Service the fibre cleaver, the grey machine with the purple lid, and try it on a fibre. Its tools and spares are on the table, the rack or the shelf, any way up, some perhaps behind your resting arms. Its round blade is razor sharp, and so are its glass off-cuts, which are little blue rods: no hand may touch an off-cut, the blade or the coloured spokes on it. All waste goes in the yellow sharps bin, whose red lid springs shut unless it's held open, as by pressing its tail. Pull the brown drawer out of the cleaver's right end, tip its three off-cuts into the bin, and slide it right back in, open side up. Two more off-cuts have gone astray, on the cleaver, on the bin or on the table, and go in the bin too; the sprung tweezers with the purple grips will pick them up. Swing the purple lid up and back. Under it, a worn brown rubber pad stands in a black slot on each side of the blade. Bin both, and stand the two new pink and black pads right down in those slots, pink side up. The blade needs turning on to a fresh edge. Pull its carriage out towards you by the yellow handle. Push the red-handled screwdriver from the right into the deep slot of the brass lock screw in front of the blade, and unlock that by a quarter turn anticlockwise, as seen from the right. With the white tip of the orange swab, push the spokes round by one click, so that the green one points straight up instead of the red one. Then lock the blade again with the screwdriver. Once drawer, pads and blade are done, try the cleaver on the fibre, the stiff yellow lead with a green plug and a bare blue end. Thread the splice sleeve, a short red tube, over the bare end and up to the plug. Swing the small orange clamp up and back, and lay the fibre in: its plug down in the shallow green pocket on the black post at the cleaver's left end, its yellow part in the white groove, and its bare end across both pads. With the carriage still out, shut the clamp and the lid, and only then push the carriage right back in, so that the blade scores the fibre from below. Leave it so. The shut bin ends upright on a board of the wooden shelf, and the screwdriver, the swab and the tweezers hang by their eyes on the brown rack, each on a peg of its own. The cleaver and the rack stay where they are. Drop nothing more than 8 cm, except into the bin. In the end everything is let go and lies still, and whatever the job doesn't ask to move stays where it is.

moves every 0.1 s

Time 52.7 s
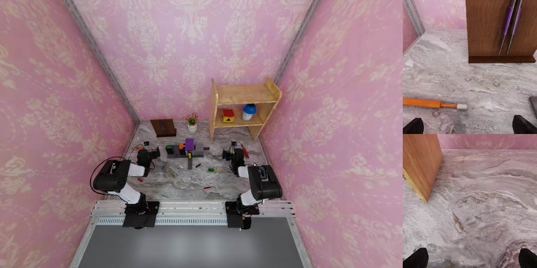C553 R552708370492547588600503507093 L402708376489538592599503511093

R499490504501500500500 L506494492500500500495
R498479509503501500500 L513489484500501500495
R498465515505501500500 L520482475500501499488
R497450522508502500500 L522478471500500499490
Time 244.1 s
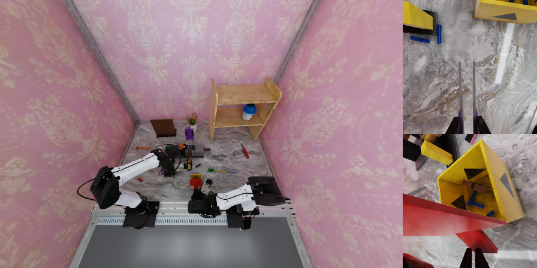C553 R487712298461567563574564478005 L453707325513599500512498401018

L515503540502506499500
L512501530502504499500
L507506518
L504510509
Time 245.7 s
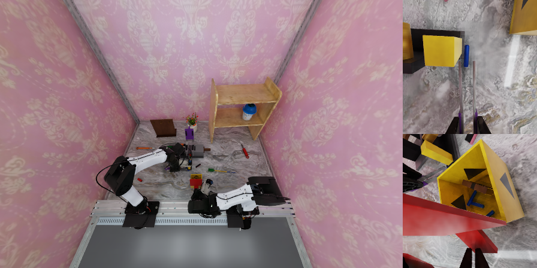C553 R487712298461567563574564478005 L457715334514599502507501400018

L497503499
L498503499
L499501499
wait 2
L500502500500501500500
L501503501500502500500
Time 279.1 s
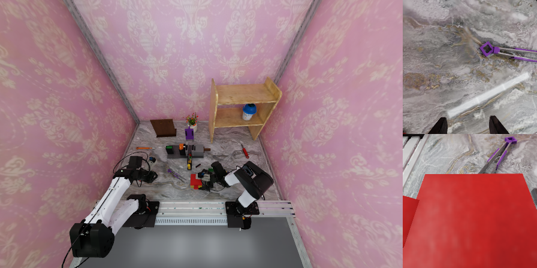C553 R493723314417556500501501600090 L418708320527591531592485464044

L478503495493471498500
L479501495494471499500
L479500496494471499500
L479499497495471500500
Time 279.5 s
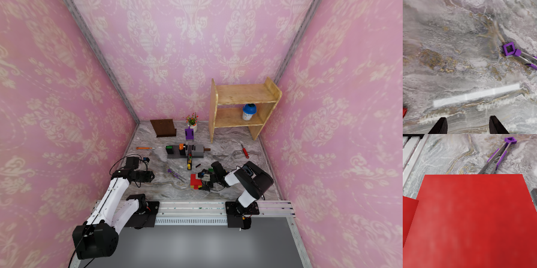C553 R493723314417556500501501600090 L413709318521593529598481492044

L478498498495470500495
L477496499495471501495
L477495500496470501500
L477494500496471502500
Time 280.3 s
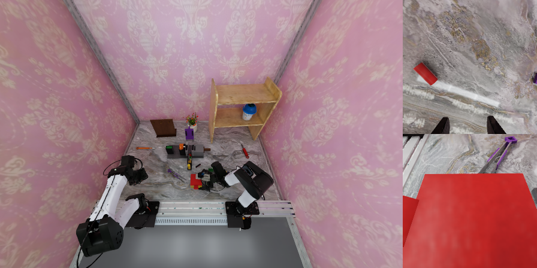C553 R493723314417556500501501600090 L402708317506597523587483547040

L475495498495470505500
L475495498495470506500
L476496497495470507500
L475496496495470508500
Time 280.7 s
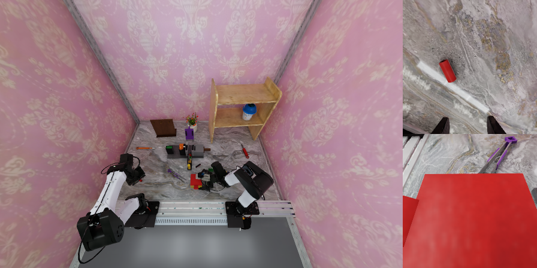C553 R493723314417556500501501600090 L397708316498599517571489569040

L474498496495469509500
L473498497495469510500
L478504499496477509500
L483506501498485507500
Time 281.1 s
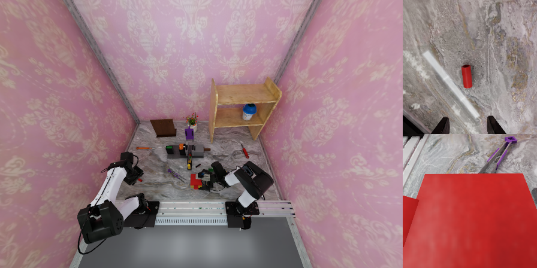C553 R493723314417556500501501600090 L392709315491599508553498585040

L487507503501491506500
L489508503502494506500
L491510502501495505500
L492511500500496505500
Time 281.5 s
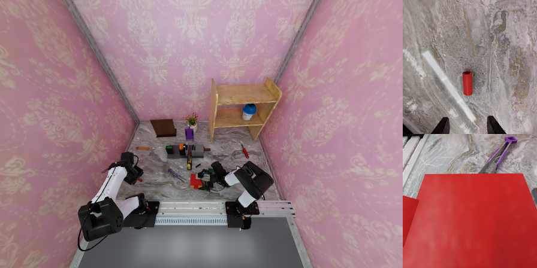C553 R493723314417556500501501600090 L391711317489599508549498587040

L492511501500497504500
L492509501500497505500
L493507500500498504500
L493504499500498504500
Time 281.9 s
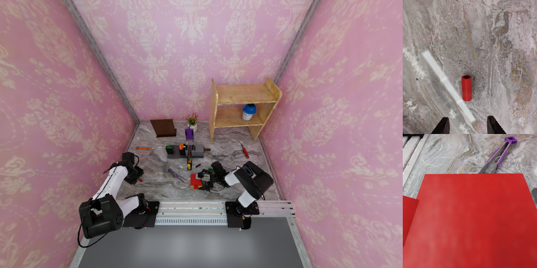C553 R493723314417556500501501600090 L391713317489599508548498588040

L494503498500498504500
L494503498500498504500
L494503497500498504500
L495502498500499504500
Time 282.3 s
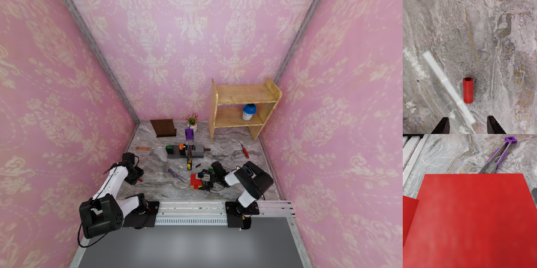C553 R493723314417556500501501600090 L390714317487599508547499588040

L496500499
L497499500
hold
hold
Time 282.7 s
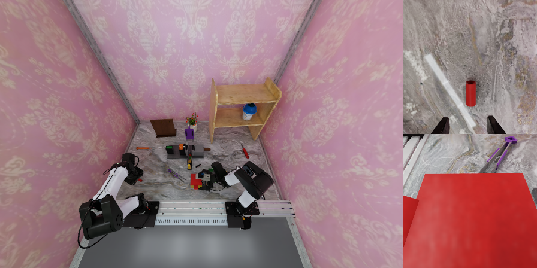C553 R493723314417556500501501600090 L389714317484598509547500588040

hold
hold
hold
R500500500500500500478 L499509505501502500493
R500500500500500500478 L498515509502503500493
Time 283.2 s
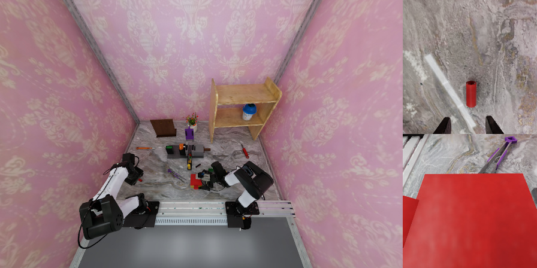C553 R493723314417556500501501600079 L389715317484598508547500588035

R500500500500500500487 L498516509502504500500
R500500500500500500493 L497515509502503500500
R500500500500500500493 L497513509502503500500
R500500500500500500493 L498514507
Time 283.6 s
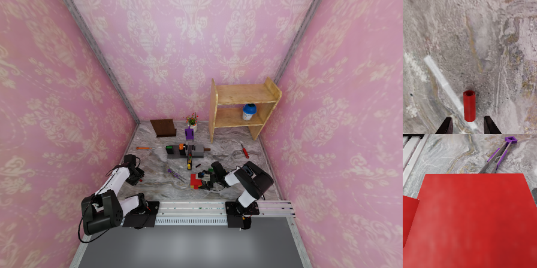C553 R493723314417556500501501600076 L388720318484598509548500587033

L499513505
L499508505
L499506503
L500507502500501499500
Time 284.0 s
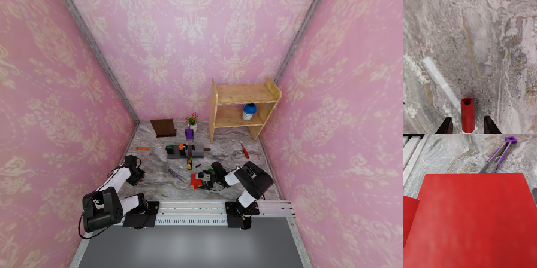C553 R493723314417556500501501600076 L388723319484598510549499587033

L501509499
L501510498498501498500
L501507499
L501504500
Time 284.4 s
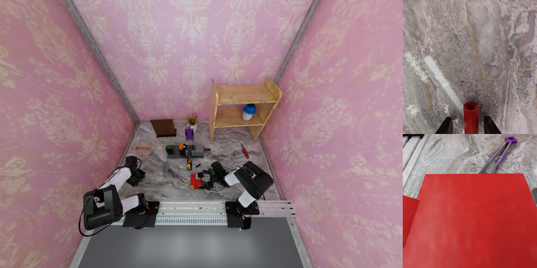C553 R493723314417556500501501600076 L388725318484598508549500587033

L501502501500500499500
hold
L501502500
L501501500
hold
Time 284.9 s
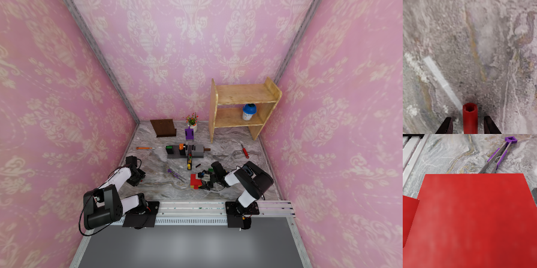C553 R493723314417556500501501600076 L388725318484598509549500587033

hold
hold
hold
hold
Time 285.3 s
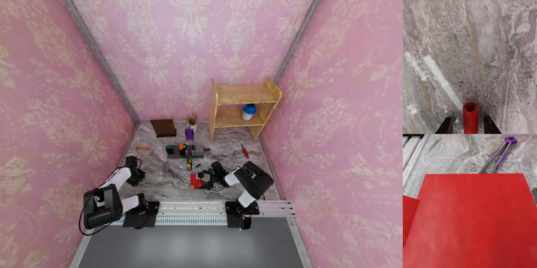C553 R493723314417556500501501600076 L388725318485598508548500588033

L501500501500499500476
L500500501500499500476
L500500501500500500488
hold
